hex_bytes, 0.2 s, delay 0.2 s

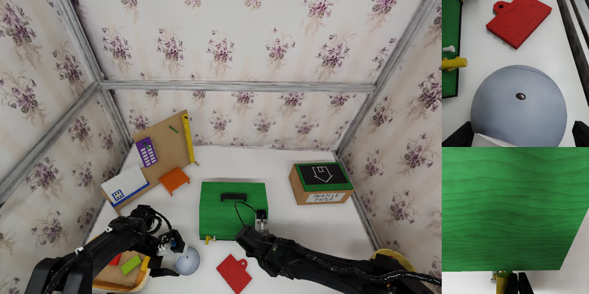R 132 790 297, 3 80 60, 100 -1 -4, 0. L -146 782 228, 72 69 -13, -16 -2 -99, 91. Camera 851, 0 72 70, 100 1 0

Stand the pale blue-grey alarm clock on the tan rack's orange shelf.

7F88057FE800800800FFF8018007FA800800800002
